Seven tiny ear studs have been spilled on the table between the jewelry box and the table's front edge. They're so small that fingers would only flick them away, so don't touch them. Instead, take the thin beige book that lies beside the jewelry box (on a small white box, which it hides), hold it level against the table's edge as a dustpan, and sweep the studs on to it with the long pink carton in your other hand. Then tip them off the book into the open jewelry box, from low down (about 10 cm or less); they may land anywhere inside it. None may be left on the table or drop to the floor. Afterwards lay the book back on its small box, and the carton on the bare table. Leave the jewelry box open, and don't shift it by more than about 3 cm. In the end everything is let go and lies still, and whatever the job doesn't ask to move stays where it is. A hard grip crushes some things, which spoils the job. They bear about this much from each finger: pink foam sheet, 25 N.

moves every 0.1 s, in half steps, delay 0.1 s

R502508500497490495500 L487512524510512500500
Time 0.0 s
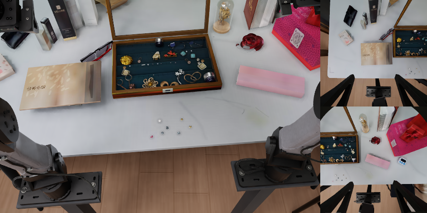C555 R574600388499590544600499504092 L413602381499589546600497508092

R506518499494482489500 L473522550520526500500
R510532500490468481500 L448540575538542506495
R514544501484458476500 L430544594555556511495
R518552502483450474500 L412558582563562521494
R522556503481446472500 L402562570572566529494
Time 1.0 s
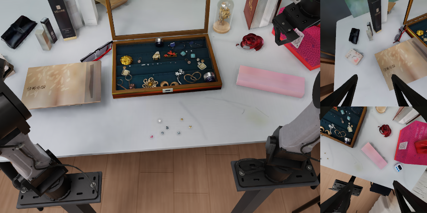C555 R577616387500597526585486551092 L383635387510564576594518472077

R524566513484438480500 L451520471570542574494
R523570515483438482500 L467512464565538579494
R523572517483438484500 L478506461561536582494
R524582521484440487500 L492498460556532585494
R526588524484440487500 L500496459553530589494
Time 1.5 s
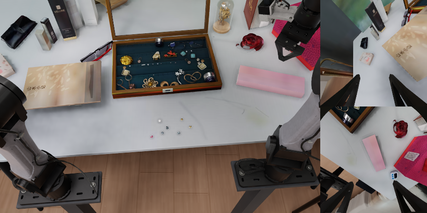C555 R581629389501599515559487579092 L373646377504539592575560471066

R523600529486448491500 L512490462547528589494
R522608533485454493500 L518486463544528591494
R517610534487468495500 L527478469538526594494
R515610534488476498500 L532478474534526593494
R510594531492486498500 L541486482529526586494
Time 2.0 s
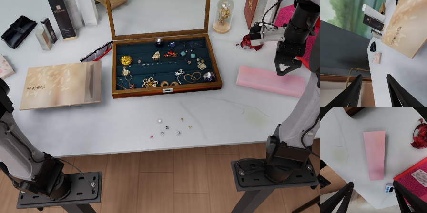C555 R584650395501600504536495593092 L374649369500519598535592482056

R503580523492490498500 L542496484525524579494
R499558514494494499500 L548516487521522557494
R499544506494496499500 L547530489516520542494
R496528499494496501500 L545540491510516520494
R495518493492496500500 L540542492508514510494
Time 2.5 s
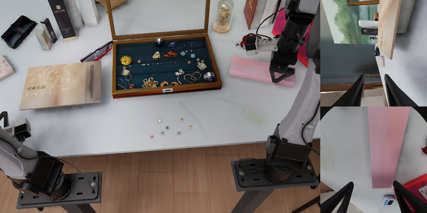C555 R585662399501600502533498594092 L381655367506510599504599490045

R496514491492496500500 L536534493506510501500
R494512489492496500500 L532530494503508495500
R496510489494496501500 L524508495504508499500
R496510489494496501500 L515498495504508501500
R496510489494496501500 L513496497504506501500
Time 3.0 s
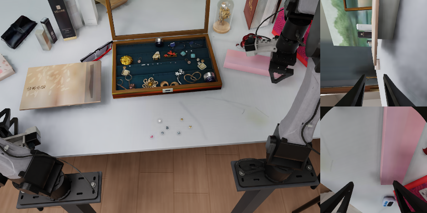C555 R585663400501600502532498595092 L385662367508509599504599491041

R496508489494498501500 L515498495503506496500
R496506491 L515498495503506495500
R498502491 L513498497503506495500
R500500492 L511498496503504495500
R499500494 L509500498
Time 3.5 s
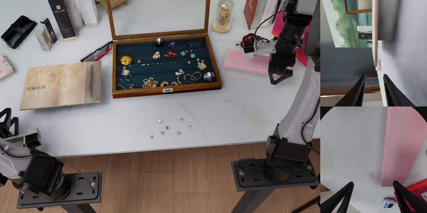C555 R585664399501600500531499595092 L385662367510508599502600492041

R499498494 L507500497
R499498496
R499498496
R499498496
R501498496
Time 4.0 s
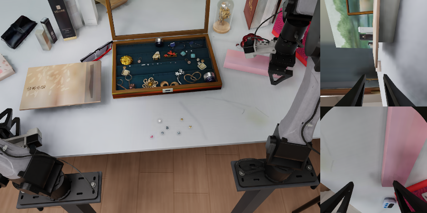C555 R585664399501600500531500595092 L386662366511507599504600493041

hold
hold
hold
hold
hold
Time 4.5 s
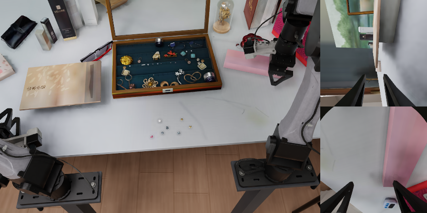C555 R585664398501600499531501595092 L387662366511507599504600493041

R497490504498500500500 L511502508498506500500
R495482503 L523504517498512500500
R491470514496502499500 L544504532498524500500
R488460530 L561502541500532502500
R484456548504502499500 L573500544500538502500
R483460554504504499500 L579498543501540504500
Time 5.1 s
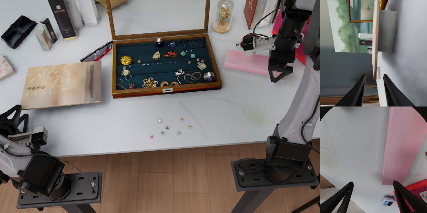C555 R583661400501600497530503595092 L394662371523507597505600492041

R482472558504506499500 L586498540502542502500
R479480561504506499500 L588498537501542504500
R477494561502506500500 L588498528502542502500
R475502560502506500500 L587498524502540502500
R478508557502506500500 L580498519502536502500
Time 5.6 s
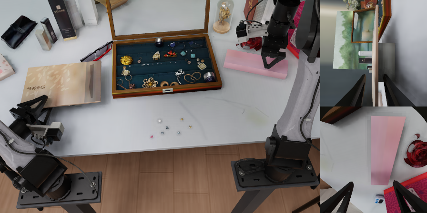C555 R579658411501600498528501596092 L412662378550507586502600491041

R482512549504506501500 L575498513502534502500
R488514540506506499500 L555500509502526502500
R493516533508506500500 L542500505500520502500
R495522532510506500500 L524500503500512502500
R497530532513506499500 L514498503502506502500
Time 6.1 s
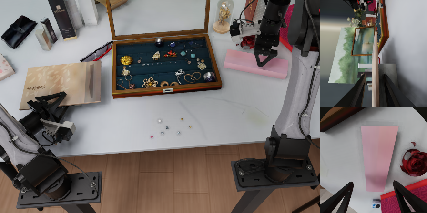C555 R577661416501600496529503596092 L424662379565507576500600490041

R498540528510506500500 L507498504
R497550522508504500500 L507498504
R496550518506504499500 L507500504
R497544516506504499500 L507498504
R497534516506504499500 L505500503
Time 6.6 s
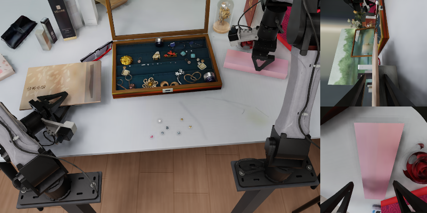C555 R577668416501600496529503596092 L425662380566507575500600491041

R497528516506504499500
R498520518506504499500
R496516518506504499500
R498512518506504499500
R498510518506504499500
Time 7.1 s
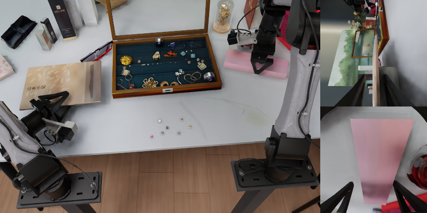C555 R577670416501600496529504596092 L426662380567507574499600492041

R498510518506504499500
R498510518508504500500
R497508516506504499500
R498506510
R499504504
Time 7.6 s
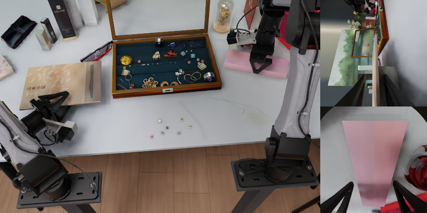C555 R576671418501600498530501595092 L426662380567507574499600491041

hold
hold
hold
hold
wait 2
L498500500500500500460
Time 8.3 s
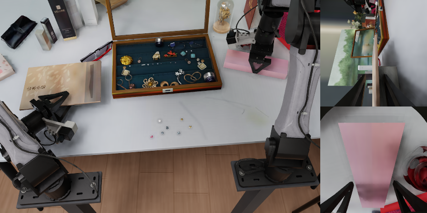C555 R576672418502600499531501595092 L426662380567507574499600491041

L498500500500500500460
L500500500500502500483
L500500500498502498494
L500498498498502498494
L502498498498502498494
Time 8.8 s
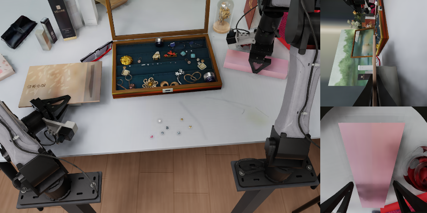C555 R576672418502600499531501595092 L426663380566507574499600491007

hold
hold
hold
hold
hold
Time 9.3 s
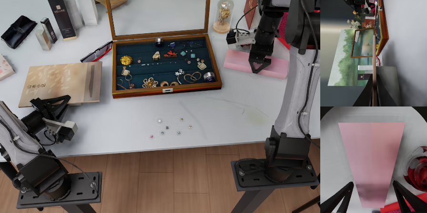C555 R576672418502600499531501595092 L426662380566508574499600491007

hold
R500500500500500500495 L503488496499502496494
R500500500500500500495 L503478496495502493494
R500500500500500500494 L505458495499506494494
R500500500500500500494 L507440493503508496494
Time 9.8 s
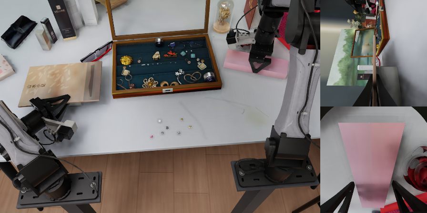C555 R576672418502600499531501595087 L426661380567508574501599489007

R498500500500500500494 L504418509512504511494
R500500500500500500494 L501402525525500528494
R500500500500500500494 L517386555536492534494
R500500500500500500494 L528382579538484532494
R500500500500500500494 L560386594538482514494
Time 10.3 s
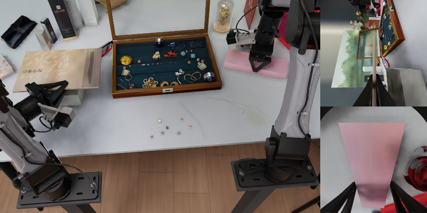C555 R576672418502600499531501595076 L430648383567509573497600491007

R500500500500500500494 L579370600546478505494
R500500500500500500494 L599368592551476498494
R500500500500500500494 L605362583557470493494
R500500500500500500495 L607360563557466491494
L608356549558462487494
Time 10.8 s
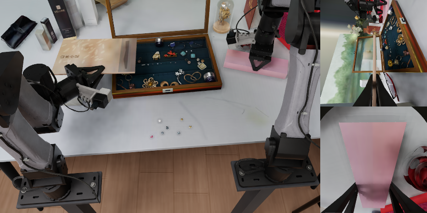C555 R576672418502600499531501595067 L457645392571512570498599484007

R500500498 L603352525557460483494
R499500496 L600348511555458479494
R499490487496500501500 L589348486551456472494
R498482479491500502500 L583346472548456465494
R499458477489500502500 L567352453541454459494
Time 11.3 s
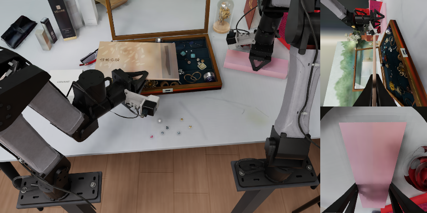C555 R576672418502600498531501595065 L488645384569516570491599486007

R497432473489500502500 L555356440536452452494
R494402478498498500500 L538374424528454453494
R492378490510498500500 L528392414520454451494
R483366482519496498500 L514418403513458456494
R473362474525496499500 L508438393507462458494
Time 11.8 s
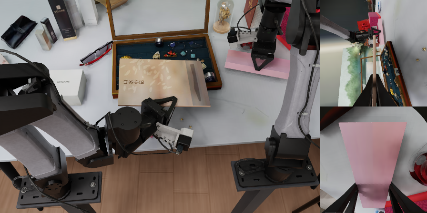C555 R576666413501600492531507595065 L505644359567514573486599494007

R457384450520492500500 L501450388503468458494
R447418422510490500500 L501462386497474456494
R441454402500490502500 L501478386491478455494
R439470402496488501500 L501490386485482454494
R428476416500488502500 L502508392483484456494
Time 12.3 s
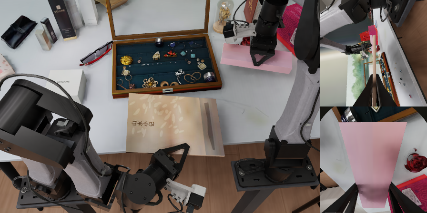C555 R567651402502600500523500597065 L511651327571511570484599500007

R417478428502486500500 L501526398482484458494
R395480444506486501500 L498550420483482462494
R380482459508486502500 L496566440487482467494
R368486468507490504500 L493570474490478471494
R362490475509494504500 L490566498492476472494
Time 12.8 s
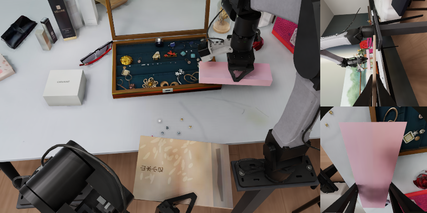C555 R547652389503600497508503600065 L514668304577510563488599498007

R362498477509496504500 L487542514492476472494
R357506483509498506500 L486526518493478474494
R360508487509500506500 L486494518494478472494
R361504492512502509500 L489476516492478472494
R377498493512502511500 L489466516492478470494
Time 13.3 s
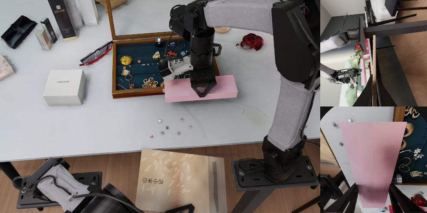C555 R521657379506600495497505600065 L514682303576512564486599499007

R391498492512502511500 L489466516492480472494
R416494499510502510500 L490466516492478472494
R432490504510502510500 L488466518492480472494
R450484512510504512500 L489468516493480474494
R464480517510504512500 L489472516494482478494
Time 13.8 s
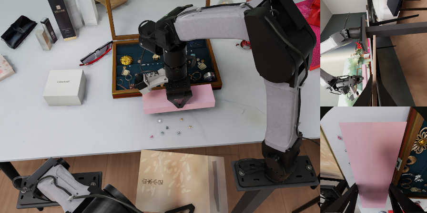C555 R506661373507600496493505600065 L514681303575509565490599497007

R469478520510504512500 L489478514497484483494
R471478521510502512500 L492484511498488489494
R471476521510502512500 L494488507499492494494
R472476519508502512500 L497496504
R476480517508502510500
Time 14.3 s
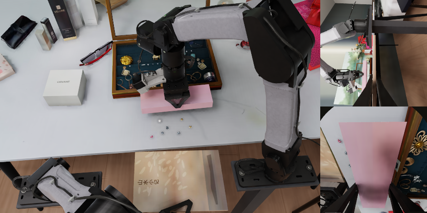C555 R505660374506600497495503600065 L512678305571504570500600494007

R484486509505500507500
R491494502
R496494499
R496494499
R498496500 L502498498
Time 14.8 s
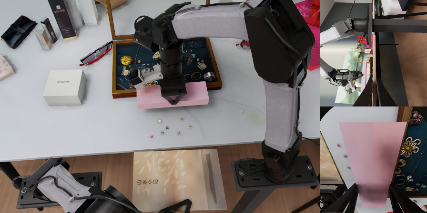C555 R503659376503600500495501600065 L512678305570504571499600495007

R498496500 L503496496
L505496497
L505496497
L502498498
hold
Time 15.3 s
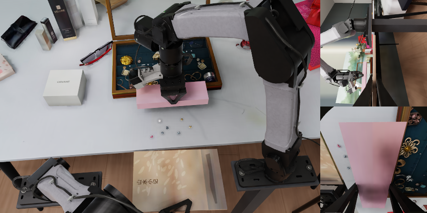C555 R502658376503600500495500600065 L512678305570504571499600495007

hold
hold
hold
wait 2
R492504511516502503500 L504498501
R485508521531502506500 L508498502
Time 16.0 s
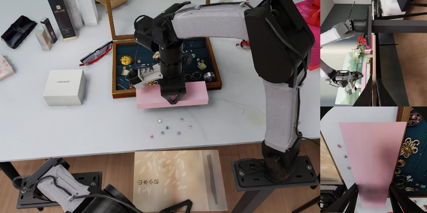C555 R502658376503600500495500600065 L512678305571505570498600495007

R487518522543504507500 L514498503500498498494
R498526520550506506500 L520498504500496498494
R510538512541506500500 L523500507500492498494
R514542509531506498500 L522504513502492500494
R514542513523506497500 L517508518504492503494
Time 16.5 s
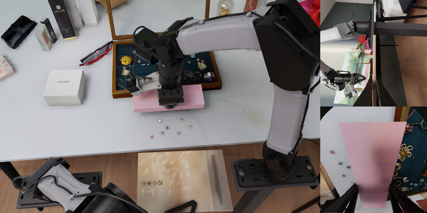C555 R500662375498598517493482598065 L516676304570504571502600493007

R516540513517506497500 L510510519503492505494
R516534513513506497500 L502510519504494503494
R516534510509506496500 L496512518504496503494
R519532506507506493500 L492510517
R522532503504504491500 L488512518503496505494
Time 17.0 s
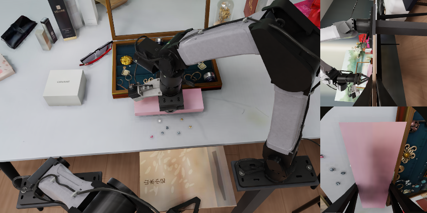C555 R500667375497597523494477597065 L517675305568503573503600493007

R522530503504504491500 L486516520505496507494
R522528503504504491500 L484518519505496507494
R524528503504504491500 L486514518505496507494
R524528501502504488500 L489514516505496507494
R524528501502504488500 L490512516505496507494
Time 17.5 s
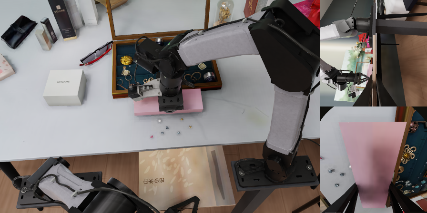C555 R500667376496597524494476597065 L517676306568504573502600493007

R520524502502504490500 L491510514503496505494
R514520501502504492500 L491508514503496505494
R508512502 L493508513
R504504501 L494504509
L497502505
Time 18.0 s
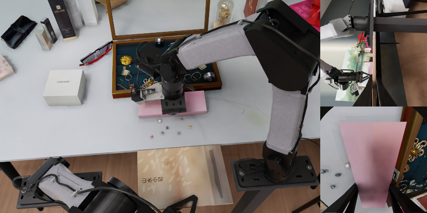C555 R502670376501597525495475597065 L516677307568504574500600494007

L497502505
L497500505
L497500505
R500502498 L502502502
R500504498 L504502501502498500494
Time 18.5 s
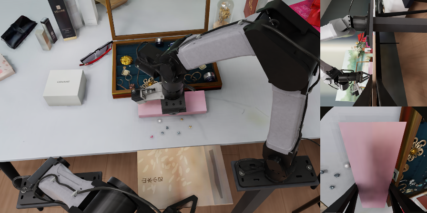C555 R503670376501597525495475597065 L516677307568504574500600494007

R500504498 L511504496504500501494
L516506491
L519508490
L517512487
L510512490
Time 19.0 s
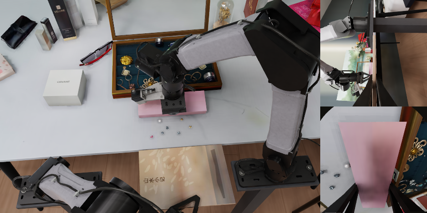C555 R503671376501597525495475597065 L517677307567504574500600495007

L506512493500500500494
L498512498
L494512501
L489510502
L487508505
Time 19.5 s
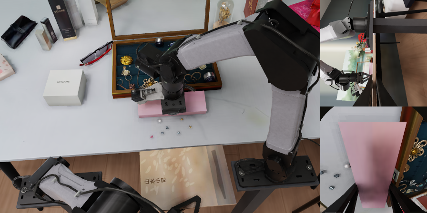C555 R503671376501597525495475597065 L518677307567504574500600495007

L487508505
L489506504
L493504503
L494504501
L494504501
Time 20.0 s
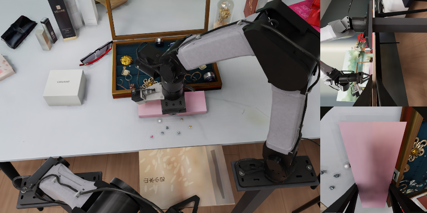C555 R503671376501597525495475597065 L517677307567504574499600495007

L494504501
L494504501
L494504501
L496506501
L496506501
L496506501
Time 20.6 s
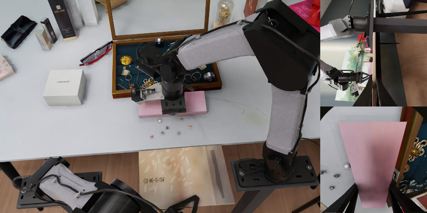C555 R503671376501597525495475597065 L517677307567504574501600494007

L498504502
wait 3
R502502490494498499500
R504504480488498498500
R508508463480500498500
R508510451472500496500
R509510435464500497500
R510510420456500497500
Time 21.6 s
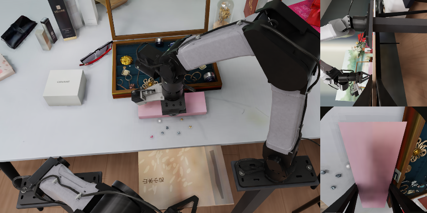C555 R503671375501597523495477597065 L516678307567504574501600494007

R507508416456502497500
R506506413456502497500
R503504415464504497500
R503502419468504497500
R507500418476504497500
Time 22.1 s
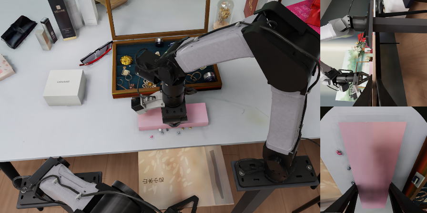C555 R502672364501600508494492600065 L516678307567504574501600494007

R511498418480506498500
R516496415484506499500
R517492416484506499500
R516492434484506499500
R516490444486506499500
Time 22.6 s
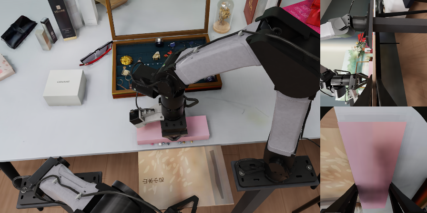C555 R502673353501600504494496600065 L516678307567504574501600494007

R515488448488506498500
R517486446488504498500
R516486452488504498500
R517486459488504498500
R518486461488502498500
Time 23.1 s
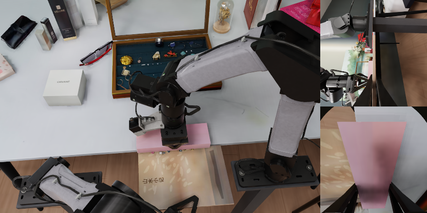C555 R502673347502600503495497600065 L516678307567504574501600494007

R519486459488502498500
R519484459488500498500
R518484461488502498500
R517484469488502500500
R515484475490502500500
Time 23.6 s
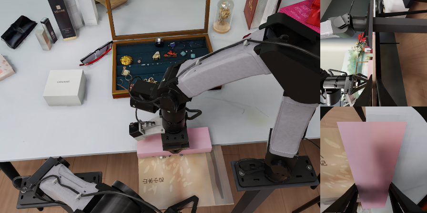C555 R503673344502600503494497600065 L516678307567504574501600494007

R515484479490502500500
R512484480490502500500
R500500500500500500500
R500500500
R497500504
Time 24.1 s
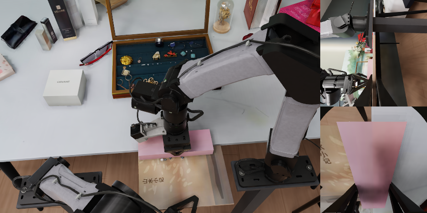C555 R504672342502600500494500600065 L516678307567504574501600494007

R497500504
R497500505
R497500505
R496500507
R496500507
R496500507
R496498507
R497498505
R495498505
R495500505
R495500505
R495500503
R495500503
R495500503
R495500503
R497500504
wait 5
R505480505496500497500
R512460511495498493500
R504434529497496495500
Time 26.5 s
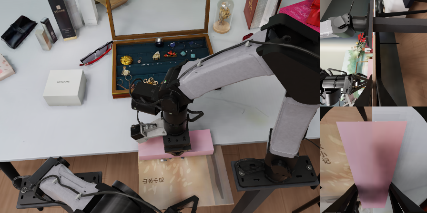C555 R504672342503600501494499600065 L516678307567504574501600494007

R498410547496494497500
R491404574498492502500
R490408590497490504500
R499432602498490500500
R505460603495490497500
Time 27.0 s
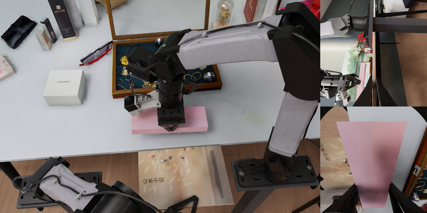C555 R499658357498600504497496600065 L516678307567504574501600494007

R517494587490492490500
R521510574488492489500
R518510549489492492500
R513506533491492494500
R509500516491492494500
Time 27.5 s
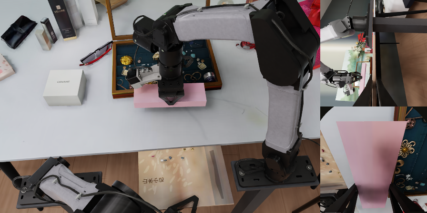C555 R501658375500600503499497600065 L516678307567504574501600494007

R505496505493492496500
R504494499493494496500
R505494497493494496500
R505494497493494496500
R505494497493496496500
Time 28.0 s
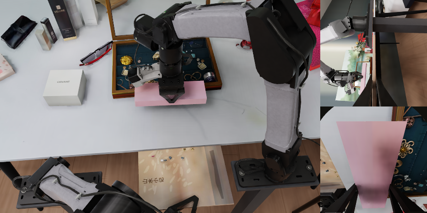C555 R501658377501600502497498600065 L516678307567504574501600494007

R505496497494496499500
R503498495
R501500494
R497498495
R496500497
